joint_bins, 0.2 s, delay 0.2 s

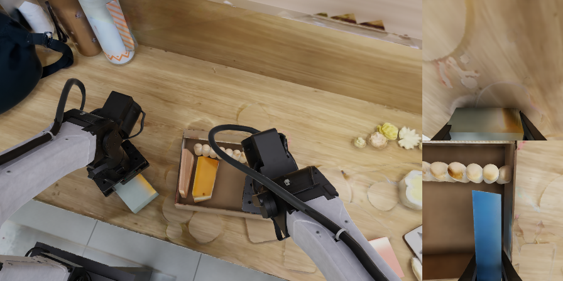R joints 35 95 61 -46 7 26, 273 -70 64, 22 2 -98, 16 -99 2, 22. L joints -3 91 47 -47 0 -60, 236 233 15, -2 1 -100, 85 -53 -2, 62. Camera 110 -4 704, 36 11 -93, 29 -96 0

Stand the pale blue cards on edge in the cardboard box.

127 127 127 129 127 128 103 132 113 134 122 137 139 59
